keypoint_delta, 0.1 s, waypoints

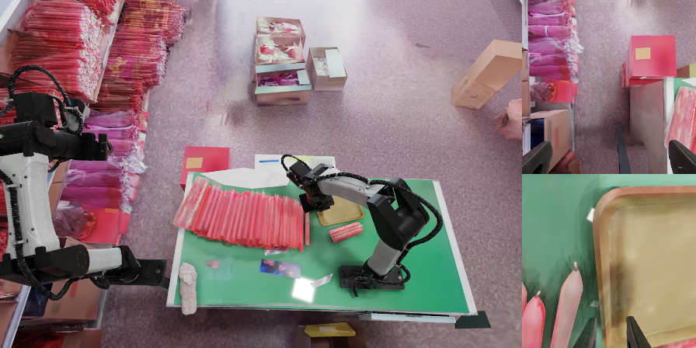R 209 940 351, 22 97 4, 95 -22 22, 24. L -453 652 412, -1 88 48, 100 2 -1, 94. Camera 967, 1 89 46, 100 -1 0

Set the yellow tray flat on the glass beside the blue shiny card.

R500514498501499503493502501
